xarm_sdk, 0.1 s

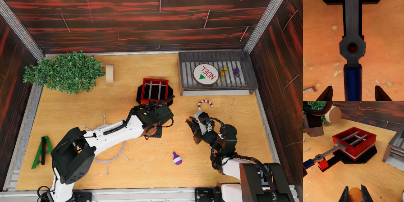R 300 -204 110, 75 61 -26, 63 -78 -1, 16. L 279 -35 58, 26 -4 -97, -12 -99 1, 51. Camera -20 -46 924, 46 0 -89, -2 -100 -2
right.set_servo_cartesian([299.5, -203.6, 109.5, -178.3, -74.7, 37.3])
right.set_gripper_position(154)
left.set_servo_cartesian([279.1, -34.9, 58.5, 179.3, -15.1, -6.7])
left.set_gripper_position(476)

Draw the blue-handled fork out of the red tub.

right.set_servo_cartesian([299.6, -203.6, 109.5, -178.2, -74.7, 37.3])
right.set_gripper_position(0)
left.set_servo_cartesian([279.3, -34.5, 57.6, 179.5, -15.1, -6.7])
left.set_gripper_position(430)
